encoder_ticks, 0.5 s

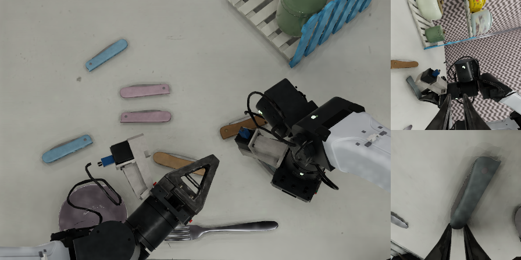R joints 35 92 49 -48 0 -27, 195 -161 15, -2 -1 -100, 90 -44 -2, 19. L joints -74 85 15 70 -32 -78, 181 -14 163, 73 -68 -1, -13 -16 98, 20. Camera -2 -3 853, 32 1 -95, 1 -100 -1
2444,3092,2602,1501,2047,1739,19,1201,3020,2215,2841,1686,1157,20

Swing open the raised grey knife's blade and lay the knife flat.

2445,3051,2668,1396,2051,1746,0,1201,3020,2215,2841,1686,1158,20
